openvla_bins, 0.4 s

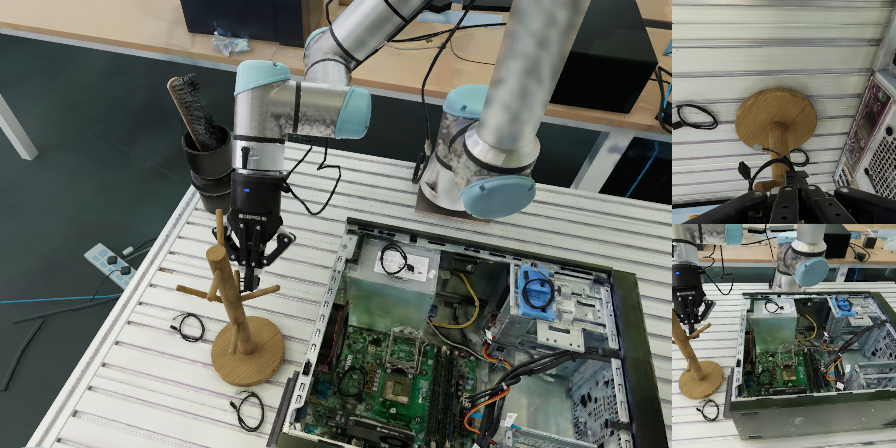R -130 89 711, -9 98 17, 97 12 -19, 2. Camera 742, 0 -64 -77

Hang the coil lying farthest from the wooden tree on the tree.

133 114 123 131 131 130 51
